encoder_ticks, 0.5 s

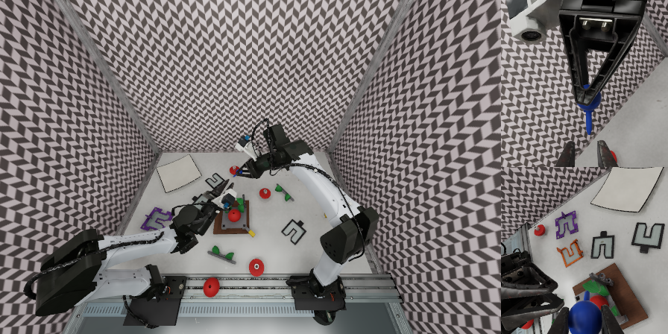R joints 26 102 106 -58 -44 -15, 337 -13 307, 8 82 -57, 84 -36 -41, 24. L joints -52 77 29 56 -22 44, 298 29 284, 86 -50 13, -31 -70 -64, 17. Camera -45 -55 799, 63 1 -77, 0 -100 -1
2339,3207,3253,1385,1544,1880,24,1456,2929,2380,2690,1800,2551,17

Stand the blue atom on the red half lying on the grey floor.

2410,3259,3519,1151,1692,2096,11,1532,2772,2394,2312,1947,2646,17
